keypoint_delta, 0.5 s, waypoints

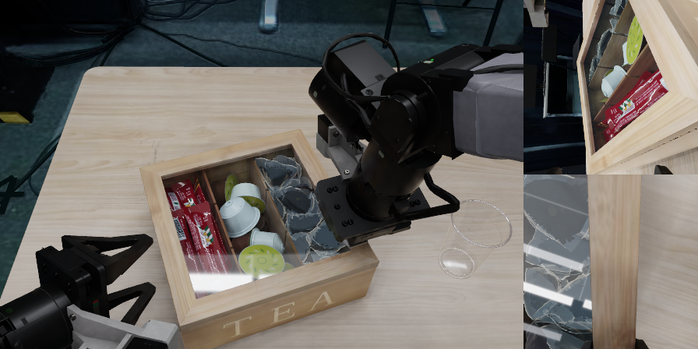R 113 460 317, -7 98 20, 94 0 33, 25. L -116 428 246, 62 35 70, -6 91 -40, 57. Camera 552, 1 75 66, 100 -1 0

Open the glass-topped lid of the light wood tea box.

R497474515533504482486504465 L500500500500496502500504498
